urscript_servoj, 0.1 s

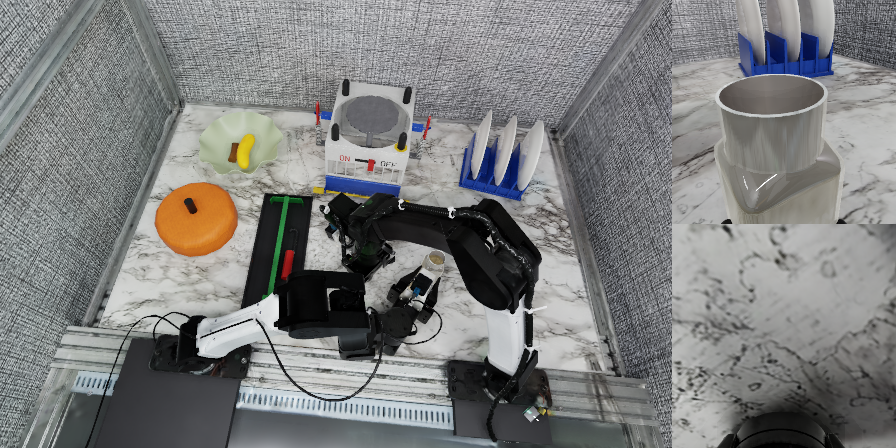R joints 52 116 77 -53 0 0, 226 -24 17, -1 -2 -100, 78 -63 0, 40. L joints -79 144 59 82 -49 -2, 215 -165 42, 86 -51 -3, -51 -86 -1, 44. Camera -161 22 871, 51 3 -86, 9 -100 1
servoj([0.9033, 2.0310, 1.3507, -0.9182, -0.0035, -0.0014]) # right
rq_move(147) # right
servoj([-1.3810, 2.5090, 1.0315, 1.4263, -0.8589, -0.0315]) # left
rq_move(137) # left

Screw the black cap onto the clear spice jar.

servoj([0.8637, 1.9036, 1.4372, -1.1061, 0.0009, -0.1721]) # right
rq_move(255) # right
rq_move(255) # left
